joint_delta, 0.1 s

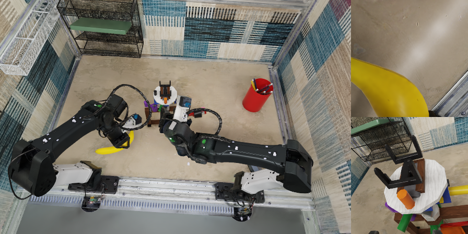R joints 74 73 52 -2 50 44, 228 5 264, 90 34 -28, 21 -89 -41, 45. L joints -26 68 48 -66 15 22, 152 185 105, -7 -26 -96, -73 -64 23, 28. Camera -184 -28 946, 49 1 -87, 6 -100 2

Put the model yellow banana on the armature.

R550561470639567536501 L522505532490530421472
